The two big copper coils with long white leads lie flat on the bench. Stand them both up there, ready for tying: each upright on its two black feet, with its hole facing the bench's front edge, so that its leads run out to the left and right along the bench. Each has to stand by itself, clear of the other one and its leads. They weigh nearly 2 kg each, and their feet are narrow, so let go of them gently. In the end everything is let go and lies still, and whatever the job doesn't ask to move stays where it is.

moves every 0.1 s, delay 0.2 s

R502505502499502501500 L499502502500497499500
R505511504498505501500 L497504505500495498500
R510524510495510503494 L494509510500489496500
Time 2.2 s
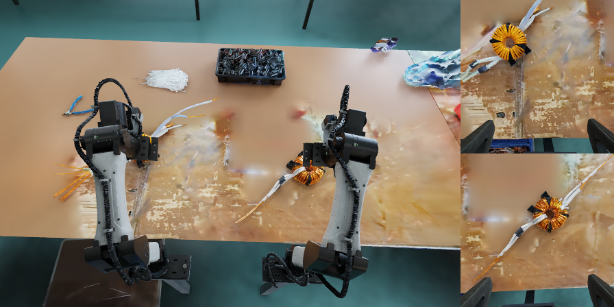C557 R573672358504588547600499494094 L435672363502588547600500497094

R514535514493515504494 L492514516500484495500
R515532515494514504500 L492513517500484495500
R517533515494517504495 L490513519500482495495
R519532516495518503495 L489512520501480494495
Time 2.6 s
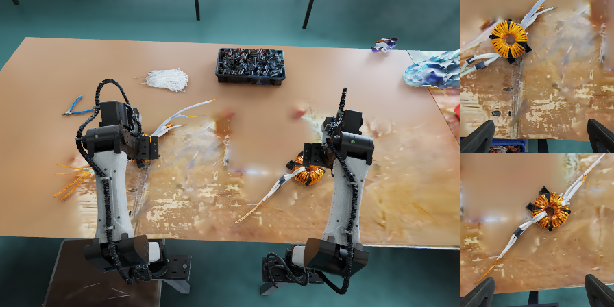C557 R575682361504592540599502484088 L434676365501589546599495509093

R518531515495518503500 L489512519501481495500
R519536516493519503495 L488514520501480494500
R520537516493520504495 L487514521501479494500
R518534514494518503500 L488513519502480495500
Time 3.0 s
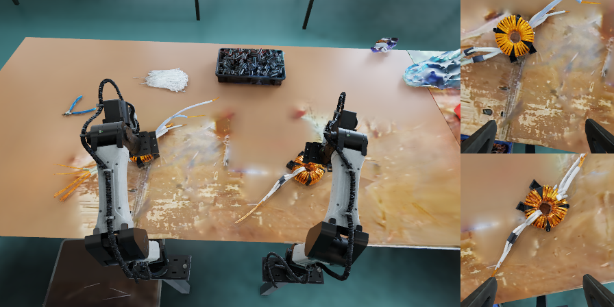C557 R578690365506594534596504471082 L432679369498589545597490523090

R519536513493519503494 L486514520501479495500
R519537513493520503494 L486514520501478495500
R517535512493518503500 L486512520501480495500
R518538511492519504495 L485514519501479495494
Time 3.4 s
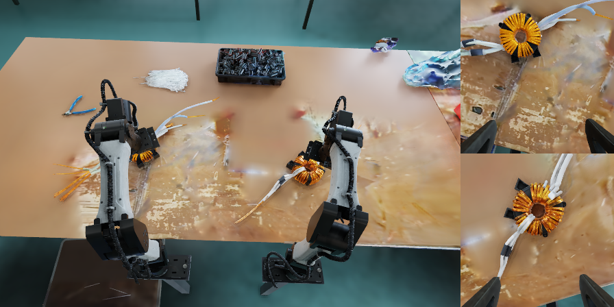C557 R583702371507596525589505454075 L430684375496590543589484542090

R518539511492520504495 L485514519501478495494
R517535510492518503500 L486513518501479495500
R518536511492519503500 L485515519501478495500
R518534513492520503500 L484516520501477494500
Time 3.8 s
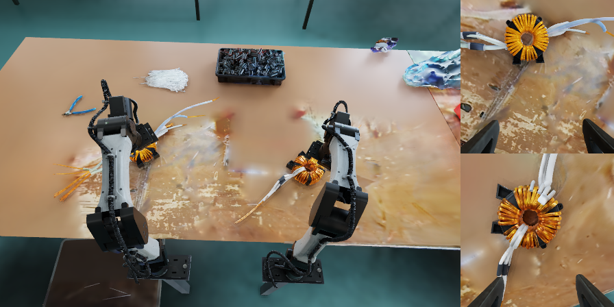C557 R587713375506598517581505442071 L428687379493590542581480555084

R517525513494517502500 L485513517501480495500
R515518511496515500494 L484514519501477495500
R513512508497512500494 L483514522501475494500
R510506505498509499500 L482516525501472494494
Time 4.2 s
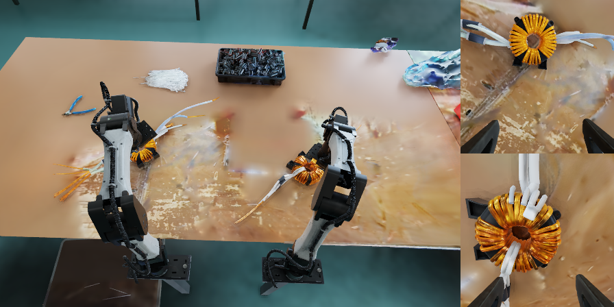C557 R591724379504600508571503429067 L425694384492592539566476571084

R508503503498506499500 L481515528502471494494
R506501500498504499500 L480512528503470494495
R505499499498503499500 L480510528504470494500
R505499499498503499500 L479511527503469493500
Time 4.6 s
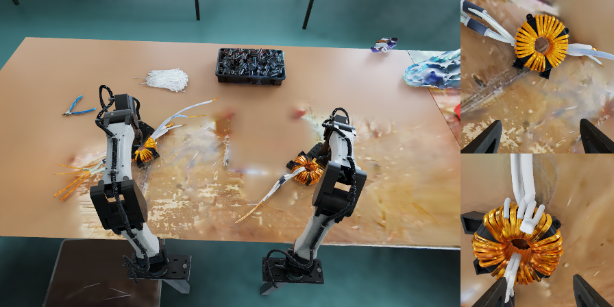C557 R592725380504600508568503427065 L421700390490593534547474584078

R505500499498503499500 L480513526502469493500
R504500498498503499500 L480514526502469493495
R502501497498502500500 L481515524501470493495
R500501497 L481516523501470493500
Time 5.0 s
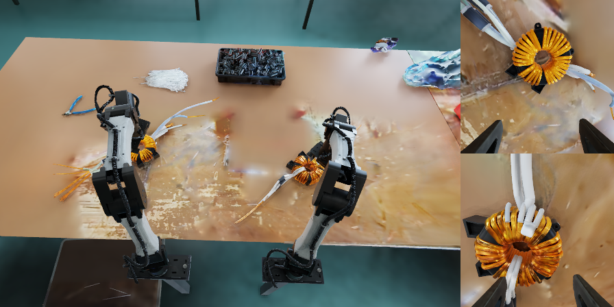C557 R593725381506599509566503425065 L416706399488594531517471594074

R499500497 L480516523500470493500
R499500496 L481518521499469493500
R498501496 L481519519498469493500
R499500497 L483521513496470492494
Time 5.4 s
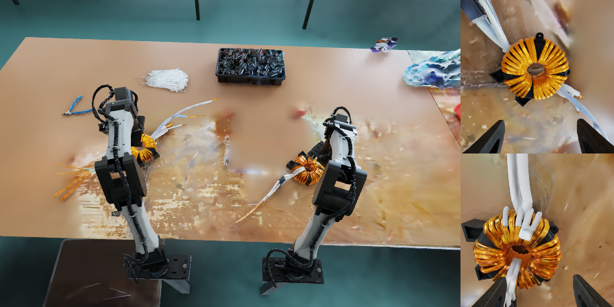C557 R593725381506599508566502424065 L411711409487594531489467594073

R499500498 L484520509495473493494
L487517504495478494500
L489515500494481494500
L491513498494483495500
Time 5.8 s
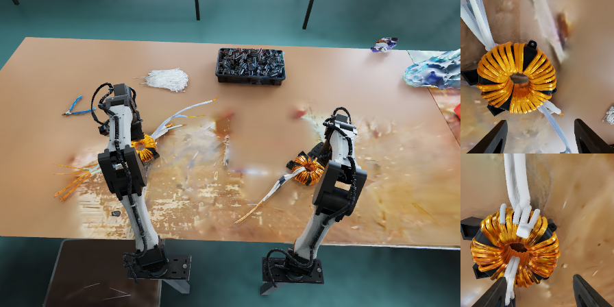C557 R593725380506600507565501424065 L407716415487595529466468588068

L492513498495485495500
L493514496494487496500
L494514496494489496500
L495511495494492497500
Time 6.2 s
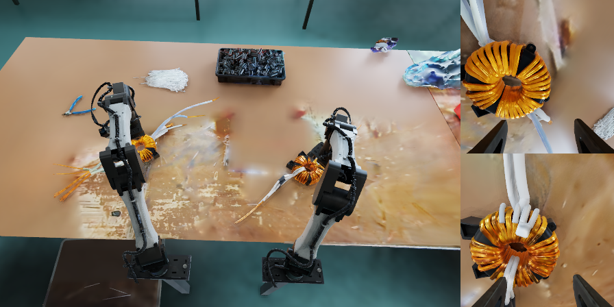C557 R593725380506600507565501424065 L405717417487595528455469584068

L495512494494492497500
L494512494494491496500
L494512494494492497500
L496511493494494497500
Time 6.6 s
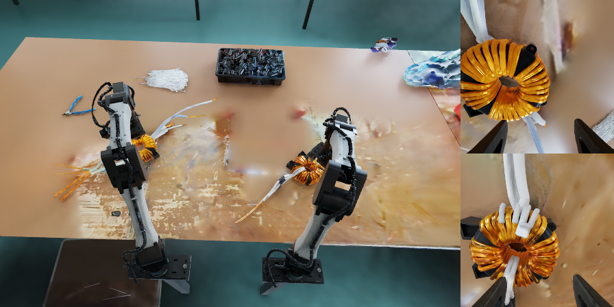C557 R593725380506600507565501424065 L404718420487595527448470580068

L498510490494496497500
L498508490494497498500
L498508491495498498500
L498508491495498498500
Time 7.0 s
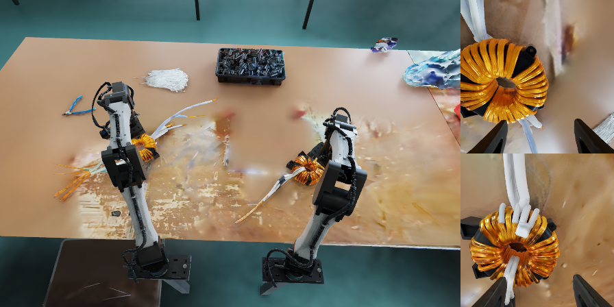C557 R593725380506600507565501424065 L404719420487596526446471579068

L498508492495498498500
L499506494496499499500
L501504497
L502500498
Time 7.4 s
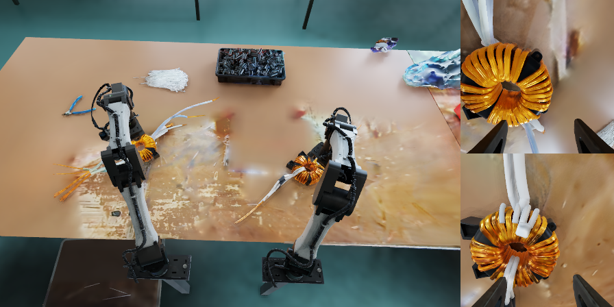C557 R593725380506600507565501424065 L403721418488597522444475579068

hold
hold
hold
hold
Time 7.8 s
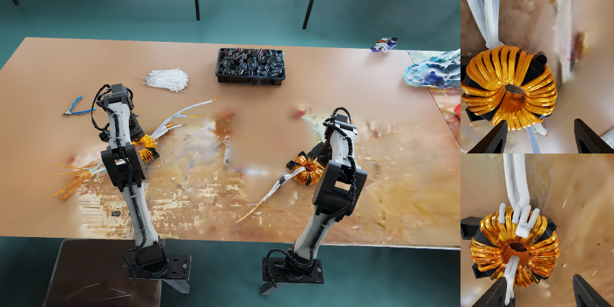C557 R593725380506600507565501424065 L403722417488597521444476579068

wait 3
R500512499498499502500 L499510502501500499500
R500524498496499503500 L498521503502500499500
R500523498496499503500 L498519503
R499526499496499504500 L497514508506500499500
R498525499497499504500 L494504514510500500500
R498526499497498504500 L494507511508500499500
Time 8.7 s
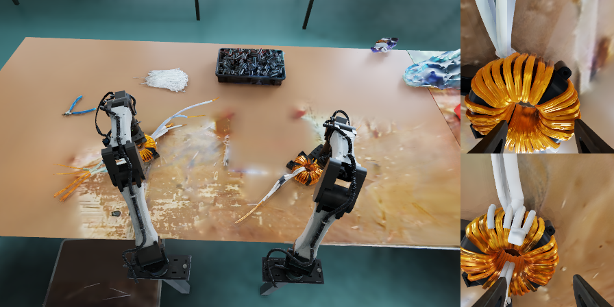C557 R594731379504600501565499424065 L403731416490598517444480580068

R498521499498498504500 L495503508506500499500
R497519499499498503500 L497501506505501499500
R496517499 L497502506504501500500
R495518499 L497504505504501500500
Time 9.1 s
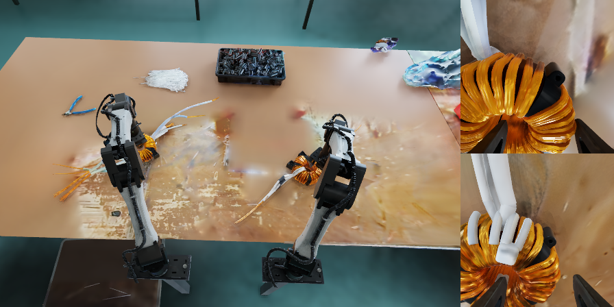C557 R595735379503600499565497424065 L403734418490597520443478579068

R494520497 L497504506504501500500
R494521496499499503500 L497506505
R494521497 L496504506503501500500
R494520497 L496506505
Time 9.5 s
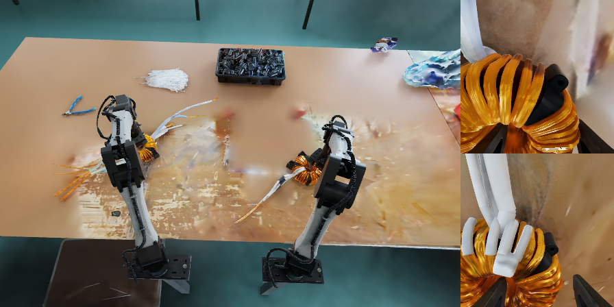C557 R595738380503600499566498425065 L403736418491597521443477579068

R494517497 L496506504
R495514497 L496506504
R495512497 L497506504
R495512497 L497506503
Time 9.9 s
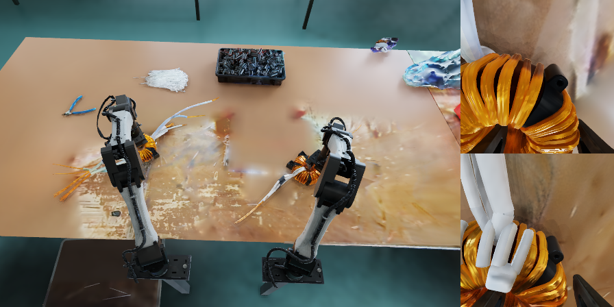C557 R594740380502600499566498425065 L402736418490597522443477579068

R495512497 L497506503
R496511497 L497506502
R496509497 L497504502
R497505499 L499503501
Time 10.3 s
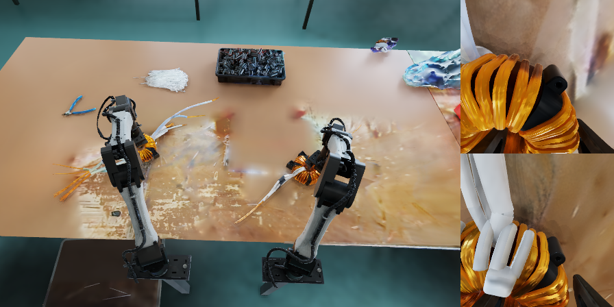C557 R594742379501600499566499425065 L402737419491597523443476579068

R498502500 L500502501
L501502500
hold
hold
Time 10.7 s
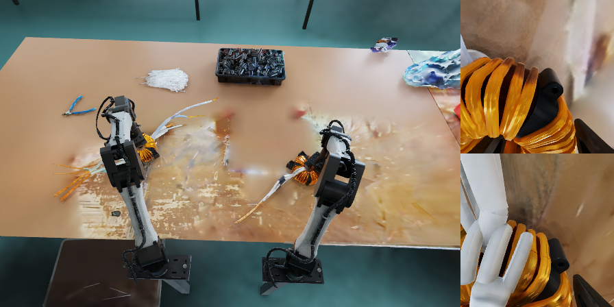C557 R594743379500600499566499425065 L401737419491597524444475579068

hold
R500500499500500500460 L501501500500500500460
R500500499500500500460 L501501500500500500460
R502500499500503499460 L501500499500499500460
R501500499500501499460 L502501498499499499460
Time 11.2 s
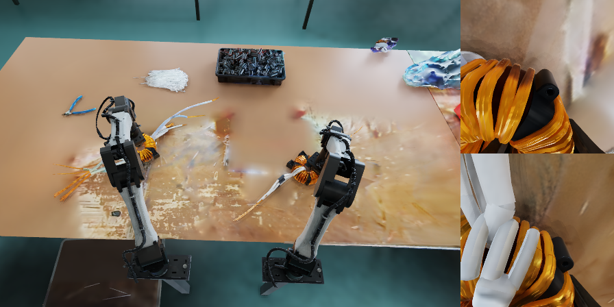C557 R593743379499600499567500426052 L401737420490596524444474579052

R502500500500501499460 L502501497499499499460
R502490507504501499490 L500484504504499500490
R503480514509501499490 L499467511509499501490
R503469521513500498490 L498450516514499502490
R504459527517500498490 L497432522519499503490
R504445531520500497490 L496413524523499505490
R504445530520500497490 L496413524523499504490
R504445530520500497490 L496414523522499504490
R504446530520500497490 L496414523522499504490
R504446530520500497490 L496414523522499504490
R504446530520500497490 L496414523522499504490
R504446530519500497490 L496414523523499504490
R504447529519500497490 L496416523522499505490
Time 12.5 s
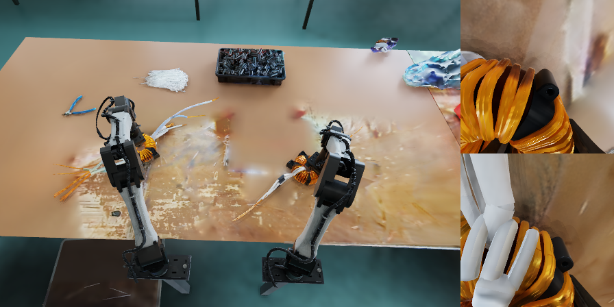C557 R593743379499600499567500426052 L401737420490597524444475579052

R504448528519500498490 L495420522521499505490
R503453523517500498490 L495423519520499505490
R501461516513500498490 L496430516518500505460
R501457515513500498490 L497420512519500505460
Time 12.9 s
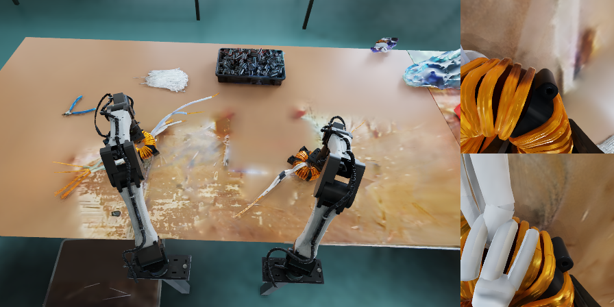C557 R593735384499600509567507426052 L401730424490595531444469577051

R501470510509500498490 L497429509517500505460
R502472510506500499490 L498429506515500505490
R503473510503500499490 L498432503513500504490
R506473515501497498490 L495438503511502505490
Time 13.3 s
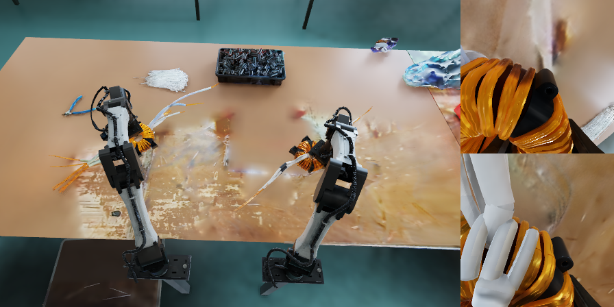C557 R593725386500599516567512427052 L400719425488592538445462574051

R509475522501494496490 L492443503511504507490
R513487528499489494490 L486449507513507509490
R517504532495485493490 L480455511515510512490
R518521531490480491490 L474454515518513515490
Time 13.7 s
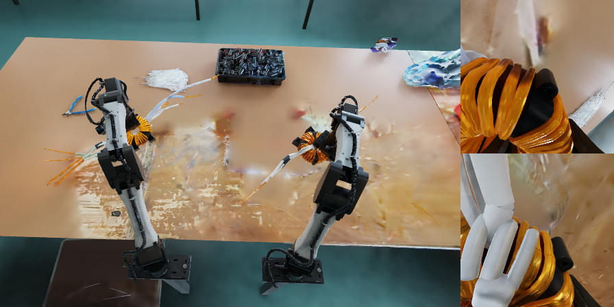C557 R595710390502598521569514429052 L400711425487590541447459574051

R517531527486477489490 L469450519522516518490
R515531520485475487490 L467446524525518519490
R514526515486474486490 L468443527527519520490
R514520511488474484490 L469441530529520521490
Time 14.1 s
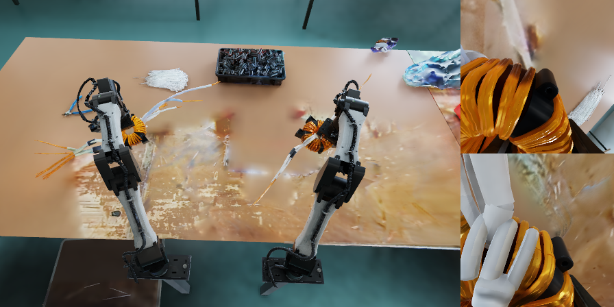C557 R598709399505598518582506444052 L394709425487588545458454578051

R514517509489474483490 L471440531530522521490
R515518508490474482490 L476440531530523521490
R516521508489474482490 L478439532530524521490
R518523511490474481490 L483444532529524521490
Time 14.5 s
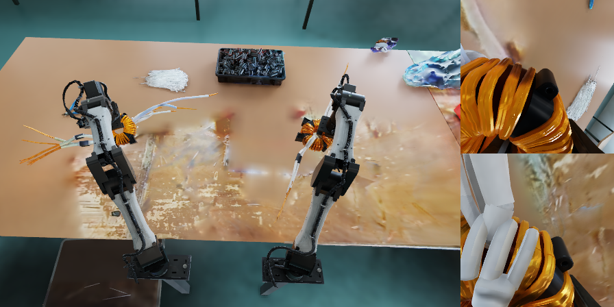C557 R599706402512598517594495466052 L386708426489583554474445579051

R520521514491475480490 L487448532529524520490
R523519519493475478490 L491458532527522518490
R526516524496475477490 L495465531525521517490
R529513528498476476490 L496465531524517515490
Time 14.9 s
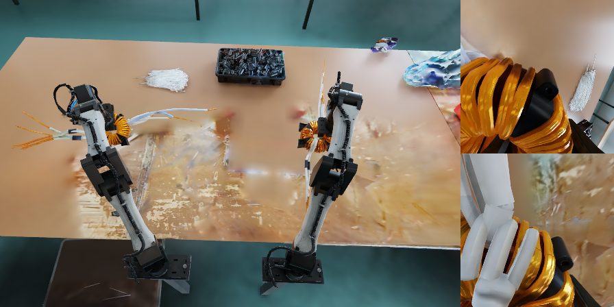C557 R600706402517597517598484491052 L383709427494580560491440579051

R532511530499476475490 L495465532524514514490
R532511528499480476490 L494475530521511512490
R531511526499483477490 L493487527517508510490
R530511524499485478490 L492499523513506508490
